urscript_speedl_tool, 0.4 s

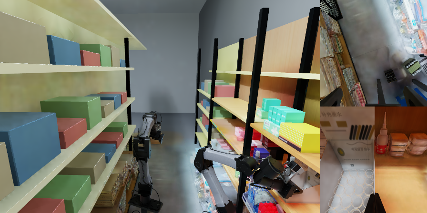R 595 510 646, 95 32 -3, -3 0 -100, 1. L -36 531 1214, 16 88 44, 93 1 -37, 92. Camera 574, 0 21 98, 100 0 0

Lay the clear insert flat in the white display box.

speedl(in_tool([-0.001, 0.001, 0.000, 0.00, 0.00, 0.00]), a=5) # right
rq_move(255) # right
speedl(in_tool([0.000, 0.000, 0.000, 0.00, 0.00, 0.00]), a=5) # left
rq_move(0) # left
